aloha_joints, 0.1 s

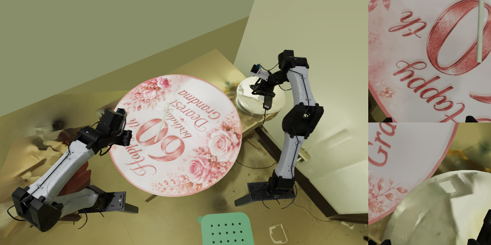R joints -9 131 132 -82 -31 -66, 480 -384 423, 21 48 -85, 87 -49 -6, 64. L joints -31 71 62 -56 -8 -14, 259 272 431, 44 -9 -89, -26 -97 -3, 61. Camera -111 19 1245, 45 -3 -89, -7 -100 -1
[-0.537, 1.231, 1.081, -0.974, -0.139, -0.241, 0.65, -0.151, 2.283, 2.299, -1.424, -0.534, -1.155, 0.68]

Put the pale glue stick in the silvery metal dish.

[-0.720, 1.347, 0.944, -0.657, -0.245, -0.399, 0.55, -0.044, 2.110, 2.147, -1.498, -0.576, -1.354, 0.60]
